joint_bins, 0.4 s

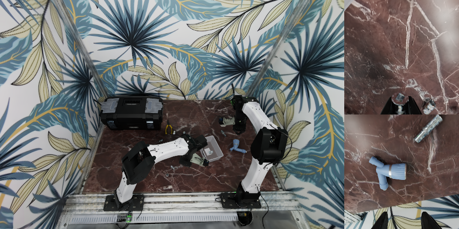R joints -1 112 100 -82 15 -71, 355 -357 142, -9 -25 -96, 94 -35 0, 38. L joints -60 114 87 -58 -1 52, 199 -33 67, 4 -6 -100, -92 38 -6, 16. Camera -91 64 896, 61 -2 -79, -2 -100 1

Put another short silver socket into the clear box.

128 128 128 128 128 128 107 128 159 202 108 128 97 3
